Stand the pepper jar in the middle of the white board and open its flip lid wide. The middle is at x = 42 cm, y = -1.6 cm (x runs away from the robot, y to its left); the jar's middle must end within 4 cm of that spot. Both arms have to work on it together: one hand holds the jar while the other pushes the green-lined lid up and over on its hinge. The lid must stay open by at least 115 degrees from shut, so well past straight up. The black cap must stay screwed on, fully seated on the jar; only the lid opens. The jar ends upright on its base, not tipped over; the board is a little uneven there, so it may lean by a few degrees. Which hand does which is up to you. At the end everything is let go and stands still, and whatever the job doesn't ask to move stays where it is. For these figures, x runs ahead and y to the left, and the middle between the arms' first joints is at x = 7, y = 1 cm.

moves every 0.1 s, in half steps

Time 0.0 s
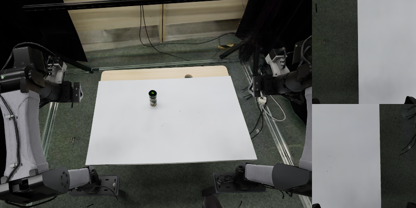C558 R597632348499588548600500502092 L419635346501590544600498502092

R477508497506494501500
R455518492510488501500
R432524489518482502500
R418514489529478502500
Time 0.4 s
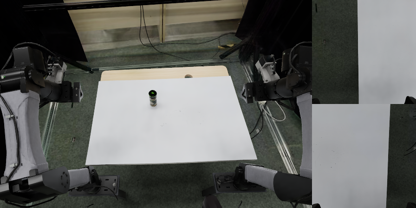C558 R589638346494588548599501510092 L419635346501590544600498502092

R421506497533480504500
R422506505535480505500
R421510511533482506500
R423512513533482506500
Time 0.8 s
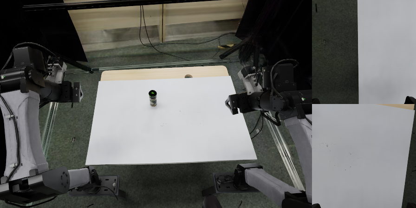C558 R575643343485582556597501525092 L419635346501590544600498502092

R423510515533484508500
R426508518536484511500
R426506520536486511500
R425506525536484513500
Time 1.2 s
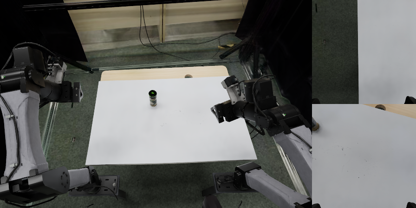C558 R563651342475575561593501538092 L419635346501590544600498502092

R421504527536484515500
R425502528537484517500
R423500531537484519500
R422498533537482521500
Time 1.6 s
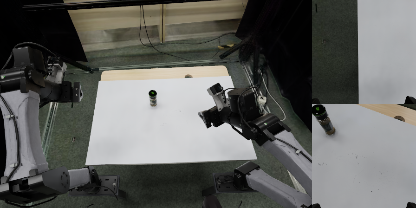C558 R551659343464568564587500549092 L419635346501590544600498502092

R422496535537482521500
R420496537536480523500
R415500540536478523500
R415502540534476524500
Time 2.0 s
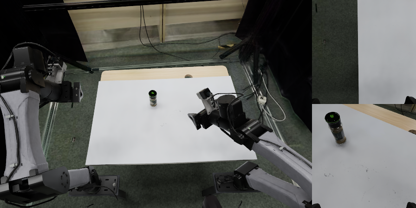C558 R542666347455560566583500556092 L419635346501590544600498502092

R411502541534474526500
R409498543536470527500
R409496543536470529500
R411494545536468529500
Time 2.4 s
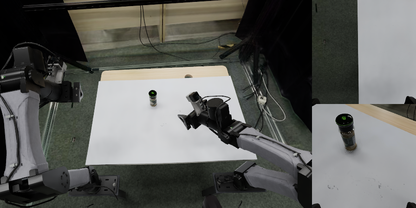C558 R531676352444552564576503564092 L419635346501590544600498502092

R412490547539468531500
R414488548539466531500
R420490551537468531500
R428484552537470531500
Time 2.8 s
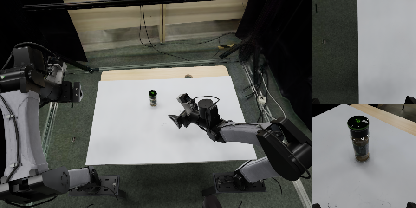C558 R521686358432543559567505574092 L419635346501590544600498502092

R438474551536474529500
R447458552536478529500
R451444551536480527500
R460448544532482524500
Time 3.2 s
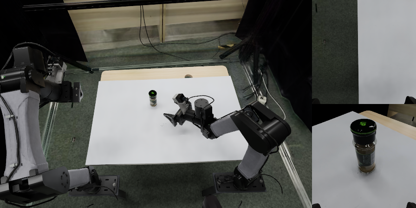C558 R515690364424533555560506580092 L419635346501590544600498502092

R468458535527486519500
R474466528522488515500
R477470525520490513500
R479472525518490512500
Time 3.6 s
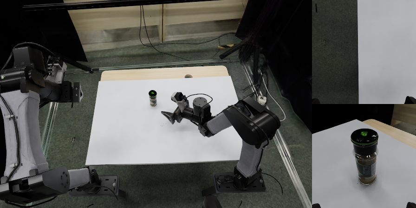C558 R512690367420527553557505582092 L419635346501590544600498502092

R483474525517490510500
R483476525516492510500
R485478520516492510500
R486476516515494508500
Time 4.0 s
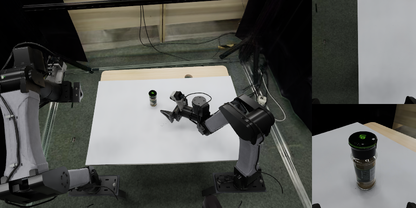C558 R511691369418525552555505584092 L419635346501590544600498502092

R490474514513494506500
R492472513513496506500
R492472513513496506500
R494474513513496506500
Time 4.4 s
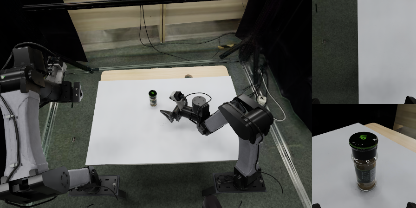C558 R510691369418524552554504584092 L419635346501590544600498502092

R494474513513496506500
R493474511511496505500
R493476511511496505500
R491478511511496505500
R491478511511496505500
R493478511511496505500
R493478511511496505500
R493478511511496505500
R493478511511496505500
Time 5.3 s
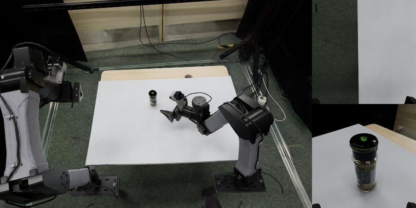C558 R510690369418523552554504584092 L419635346501590544600498502092

R493478511511498505500
R493480511509498505500
R495488507506498503500
R497492505
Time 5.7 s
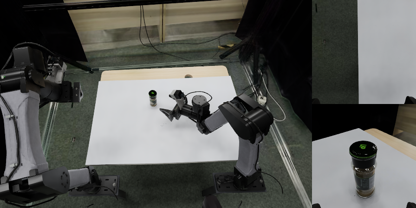C558 R510688370417521552553503585092 L419635346501590544600498502092

R498494502
R499494504
R499494504
R499494504
R499494504
R499494504
R498496502
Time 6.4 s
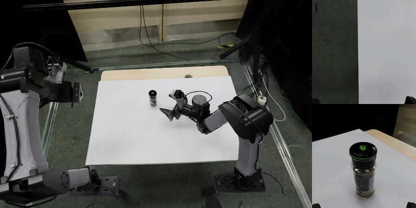C558 R510688370417520551553502585092 L419635346501590544600498502092

hold
hold
hold
hold
R486512504500506500500
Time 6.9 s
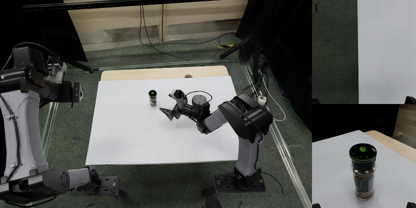C558 R510688371416519552553502585092 L419635346501590544600498502092

R473524508500510500500
R458534520500518500500
R445536524500522500500
R440528536500524502500
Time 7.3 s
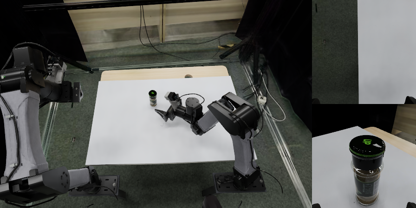C558 R502694372419520555556500583092 L419635346501590544600498502092

R444522546498524502500
R458514546498522502491
R467512539496518503491
R477516525494514499476 L520504501498504498460
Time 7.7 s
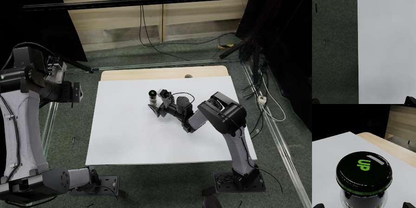C558 R495694380422516561561498579079 L419635346501590544600498502083

R482522517490510499480 L541508502497508496460
R491524505490506497460 L567514503495514497460
R494526501487506496460 L581520503493516495460
R497528496487506496460 L571518502495512495460
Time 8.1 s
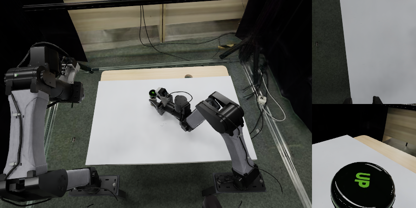C558 R493694382423514562562498578042 L430637347508591541600495491015

R497528496487506496460 L567518505495510495476
R497528494487504496460 L570520507495510497495
R497528494487504496460 L566518507495510497500
R497528494487504496490 L568524511494510497500
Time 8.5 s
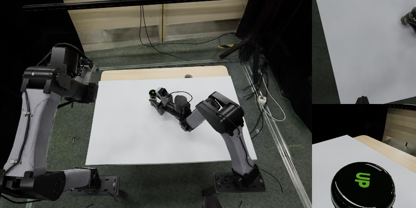C558 R493694382423514562563498578042 L442639347514592538598492482000

R497528494487504496490 L570528513494510497500
R497528494487504496490 L566528511494510497500
R499510494487504496490 L568530511494510497500
R501492494489502495490 L570530513494510497500
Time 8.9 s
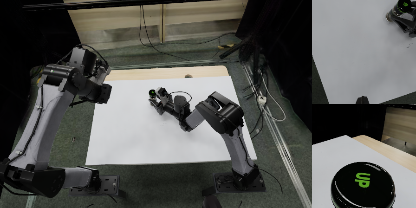C558 R493694382424515563564499577042 L454643348519592533596490473000

R503484492489502493490 L566528511494510497500
R518464481491500493490 L570532513494512497500
R532446469494498497490 L572534512494512497500
R538436467 L570534511494512497500
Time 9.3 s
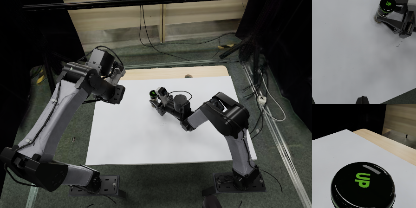C558 R494694380425521562564501577042 L464647349522593529593488466000

R551434463503496504490 L572538510492514497500
R559432458507494507490 L574540512491514495500
R559434460509492509490 L570536509491514495500
R557434462514492510490 L576540510491516493500
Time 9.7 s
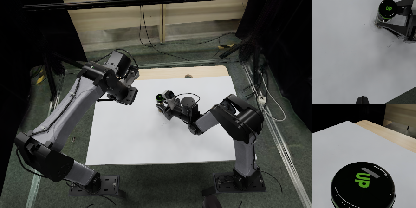C558 R504693372425528560564504577042 L475654351524594522590487458000

R551432463516490512490 L580540509491518493500
R543432464518490512490 L574536508493516493500
R531436476522490513490 L576540510493518493500
R522446483524490513490 L576540512495518491500
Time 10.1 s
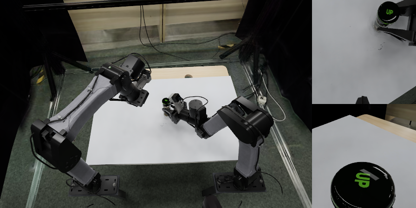C558 R511694367424530558562506578042 L485661352527595516586484451000

R514450488524490513490 L570538511495518491500
R511460492524492513490 L572546512493520491500
R505468495524494511490 L570550513493522493500
R504474497521494509490 L564546511495522493500
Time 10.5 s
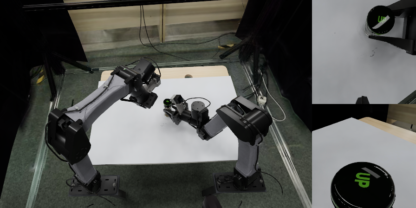C558 R512694366423527558561506579042 L494671353528595509582481446000

R504478497519496509490 L560548512497522492500
R505484495517496506490 L552542513499520492500
R505490495515496506490 L548542512497518492500
R507494493513496504490 L541542506497516494500
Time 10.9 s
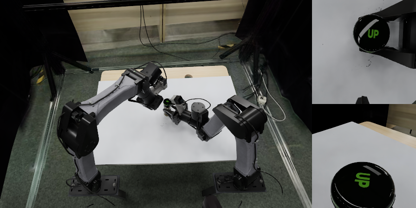C558 R511694367422522559561504579042 L500678355530595505578479441000

R507496493510496503490 L535536503497514494500
R509498493508496501490 L529528502497514494500
R509502491508496499490 L522528499495512495500
R509502491506496499490 L518530496495510497500
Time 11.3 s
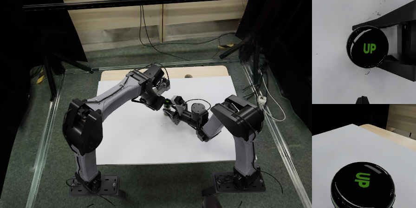C558 R511694367422520559561503579042 L503682357532595505575478438000

R509504491506496499490 L516528496495510497500
R509506491 L513530494494510499500
R509508491 L511534492492510499500
R509510491 L509534491492508501500
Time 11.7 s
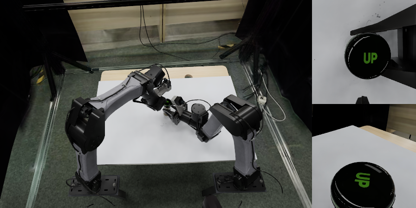C558 R511694367421519559560502580042 L504684358533594504573477436000

R509510491 L509524491494508499500
R509508491 L507518489494506499500
R511510490 L504516487494506499500
R511510490 L504518485494506501500
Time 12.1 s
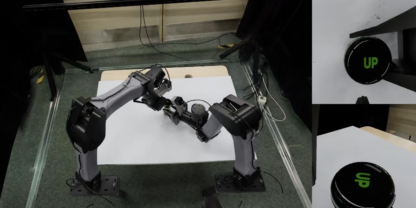C558 R511694367421518559560502580042 L504685358533594504573477436000

R511510490 L504516485492506501500
R511508490 L504516487494504501500
R511510490 L504514487494504501500
R509510491 L504514487494504501500
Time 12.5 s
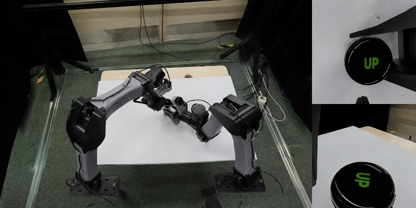C558 R511694367421518559560502580042 L504685358533594504573477435000

R509510491 L504516487492504501500
R509508493 L504516487492504501500
R509508493 L504514487492504501500
R509510493 L504514487494504501500
R509510493 L504514487494504501500
R509510493 L504514487492504501500
R509510493 L504514487492504501500
R509508493 L504514487494504501500
R509508493 L504514487494504501500
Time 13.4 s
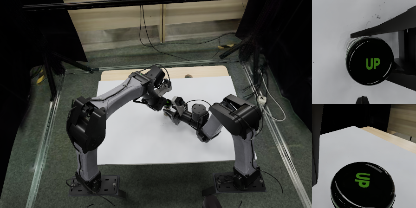C558 R511694367421518558559501580042 L504685358533594504573477435000

R507508493 L504514487494504501500
R507508493 L504514487494504501500
R507508495 L504514487494504501500
R507508495 L502514488494504501500
